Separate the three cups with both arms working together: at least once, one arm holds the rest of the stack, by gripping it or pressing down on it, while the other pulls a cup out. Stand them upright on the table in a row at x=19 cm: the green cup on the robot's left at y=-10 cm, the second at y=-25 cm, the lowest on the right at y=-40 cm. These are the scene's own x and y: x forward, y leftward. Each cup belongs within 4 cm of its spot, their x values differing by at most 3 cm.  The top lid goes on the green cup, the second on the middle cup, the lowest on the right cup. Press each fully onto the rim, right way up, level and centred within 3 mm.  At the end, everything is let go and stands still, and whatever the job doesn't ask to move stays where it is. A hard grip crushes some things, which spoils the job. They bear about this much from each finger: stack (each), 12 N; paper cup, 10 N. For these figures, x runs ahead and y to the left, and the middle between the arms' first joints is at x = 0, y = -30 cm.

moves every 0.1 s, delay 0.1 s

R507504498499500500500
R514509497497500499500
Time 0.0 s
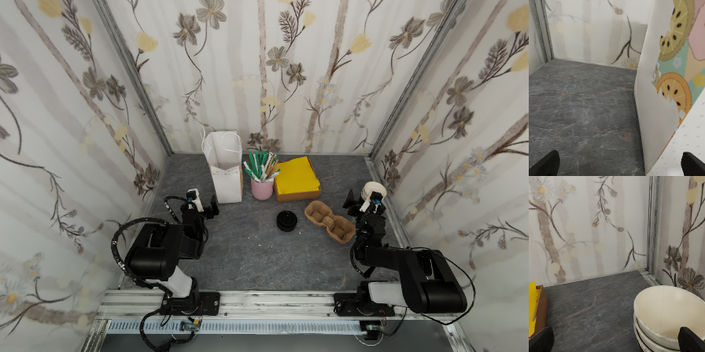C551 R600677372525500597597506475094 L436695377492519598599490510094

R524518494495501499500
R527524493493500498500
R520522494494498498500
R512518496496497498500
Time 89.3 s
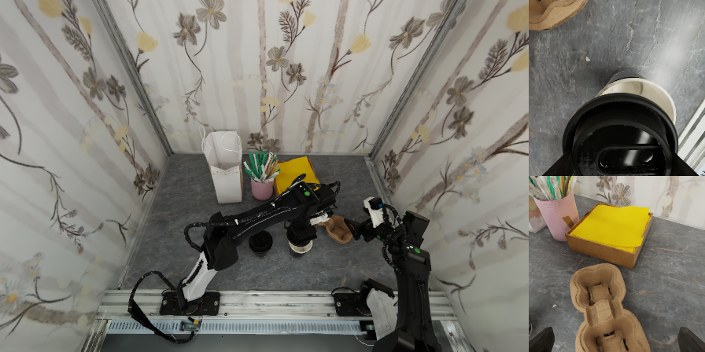C551 R584675346455543578587501550093 L533684331508600503536500407071

L503501496
L502499498
hold
L501498500
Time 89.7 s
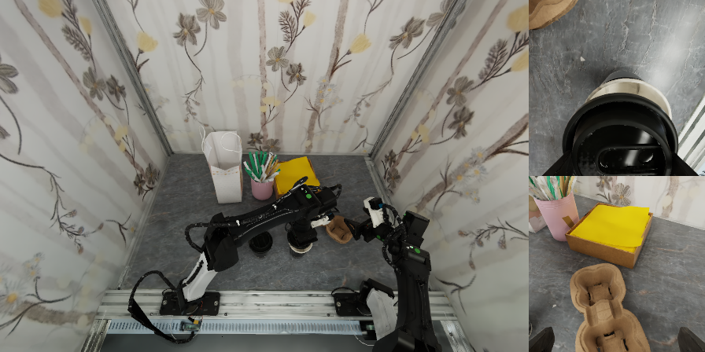C551 R584675346455543578587501550093 L534685329508600503535500406071

hold
L501498499
L501498500
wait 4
L503501499
L505502498
L505502498
L506505498
L507507499
L506509499
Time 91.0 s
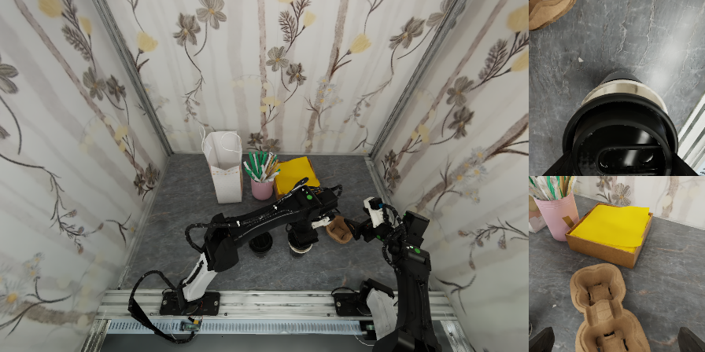C551 R584675346455543578587501550093 L534685329508600503535500406071

L504512499
L503512499
L501512499
L501509499
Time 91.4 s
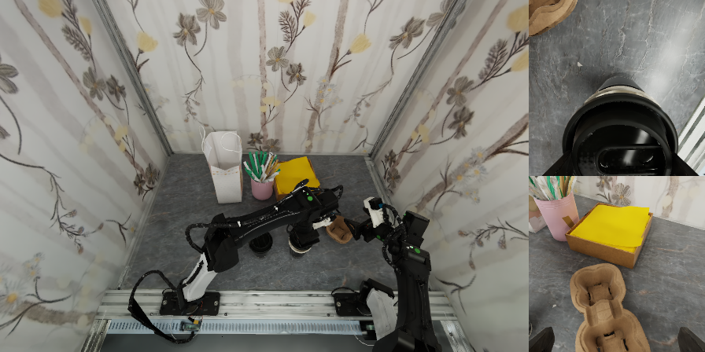C551 R584675346455543578587501550093 L536686329510599504535500406071

L500509499
L499509499
L499509498
L499508498
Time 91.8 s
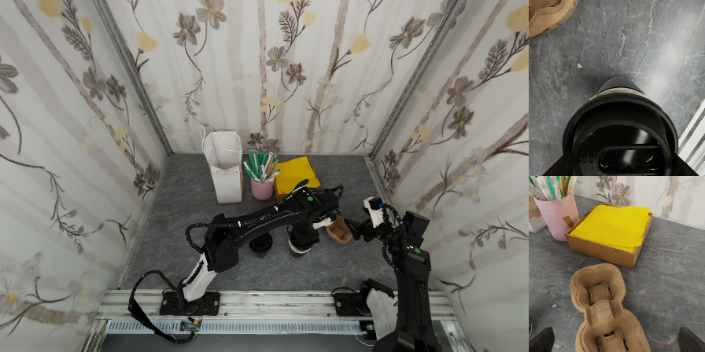C551 R584675346455543578587501550093 L536687329510599504535500406071

L500505499
L500504500
L500503500
L500503500
L500503500
L500503500
L500503500
L500502500
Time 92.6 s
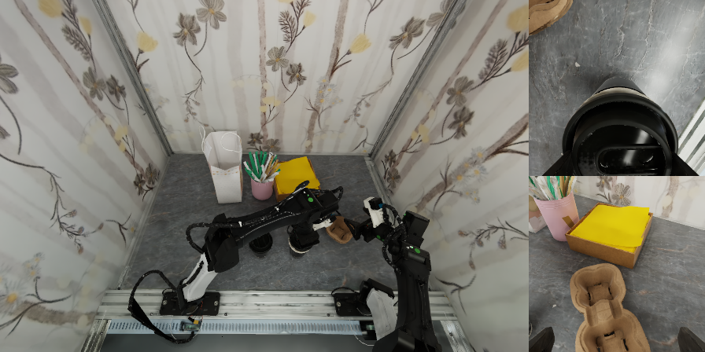C551 R584675346455543578587501550093 L536688328509600503535500406071

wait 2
L500501500
L500502500
L500504500
L500505500
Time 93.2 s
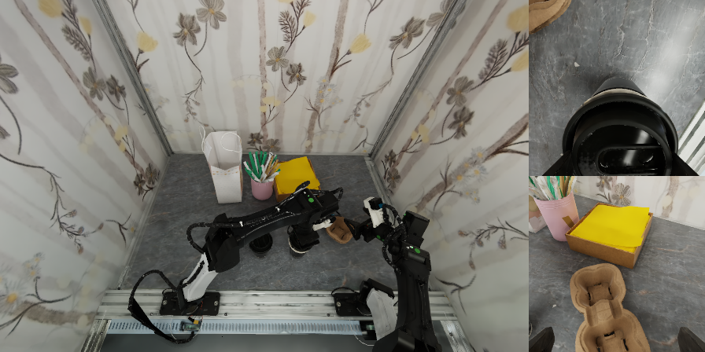C551 R584675346455543578587501550093 L536689328508600503535500406071

L500505500
L501504500
L501504501
L500504500
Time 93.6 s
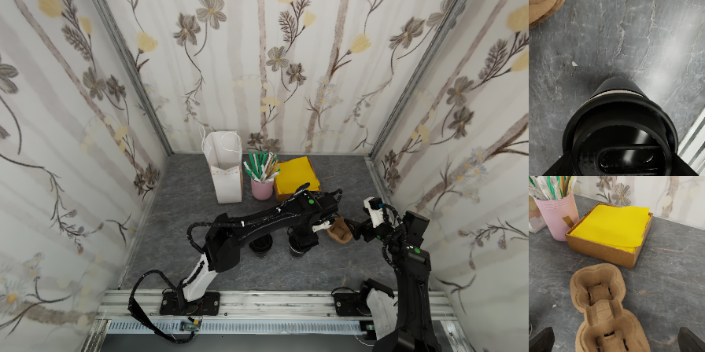C551 R584675346455543578587501550093 L536691328508600503535500406071

L499505500
L499504500
L500503500
L500504500
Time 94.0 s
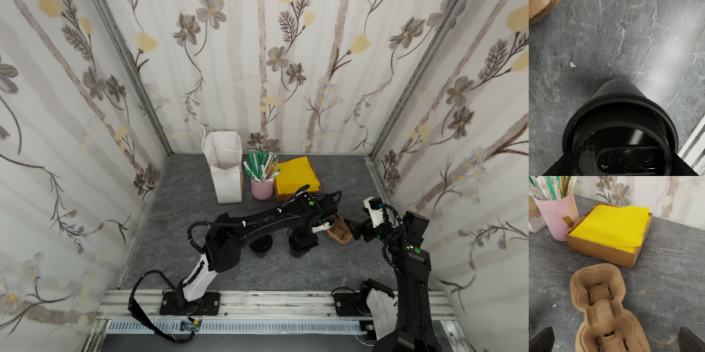C551 R584675346455543578587501550093 L535693328507600502535500406071

L501506500
L501508501
L501508501
L502507501
